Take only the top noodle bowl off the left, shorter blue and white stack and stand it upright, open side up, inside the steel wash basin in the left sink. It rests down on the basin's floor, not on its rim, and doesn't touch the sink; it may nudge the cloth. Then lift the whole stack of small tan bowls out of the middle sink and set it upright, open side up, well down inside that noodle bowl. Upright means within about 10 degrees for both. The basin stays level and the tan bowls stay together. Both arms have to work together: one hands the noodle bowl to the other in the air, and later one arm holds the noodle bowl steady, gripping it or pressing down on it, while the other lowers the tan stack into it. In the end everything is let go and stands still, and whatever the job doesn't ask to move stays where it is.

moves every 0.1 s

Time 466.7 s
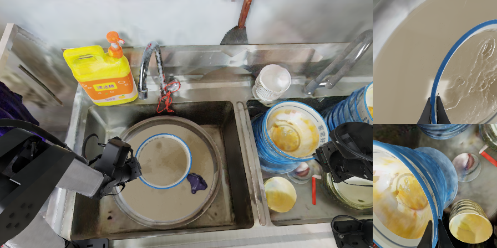C566 R601654296499592539542536417007 L463691293527591532588463529005

R500497500501501499515 L501504490496501500497
R500492497501500500513 L500504490497501500497
R497487493 L500503491497501499497
R497481488498496503500 L500503491497501499497
R495476487498493505500 L500503490497501500497
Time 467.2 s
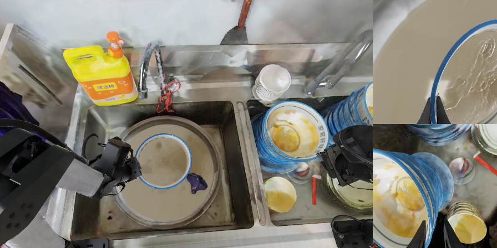C566 R604651293502592540542535416021 L463691293527591532588463529005

R493475487498486509500 L501504490497502500497
R491479485496479512500 L500503490497501499497
R492483482493474513500 L500503491497501499497
R493487479492470512500 L500504490497501500497
R491488477492467513500 L501504490497502500497
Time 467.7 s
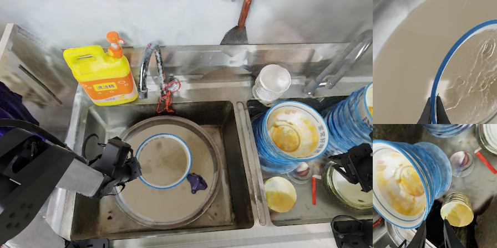C566 R606644288485592536551538423021 L463691293527591532588463529005

R490487477493466514500 L500504490497501500497
R488486477494465515500 L500503491497501500497
R486483479496464517500 L500503491497501500497
R486485481498463519500 L500503491497501500497
R486488483499464519500 L500503491497501499497
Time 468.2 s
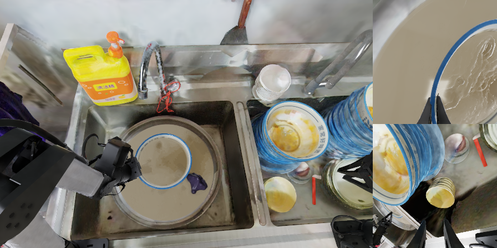C566 R610643279466592518568537436021 L463691293527591532588463529005

R484488488502470517500 L500503491497501500497
R484490491503474516495 L500503491497501500497
R487491493503478515495 L500503491497501499497
R489493493502481514500 L500503491497501499497
R490494493502482513500 L500503491497501500497
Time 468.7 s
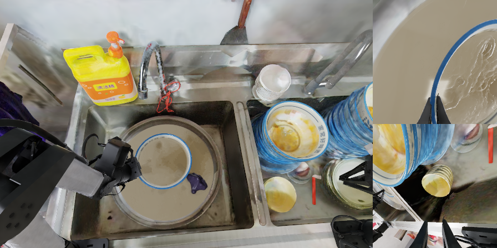C566 R609644275455589507577543453017 L463691293527591532588463529005

R490494495502485512500 L500503490497501500497
R490495494501486512500 L500503491497501499497
R491496493501487512500 L500503491497501499497
R491495494501489512500 L500503491497501500497
R491495496501491511500 L500503491497501500497
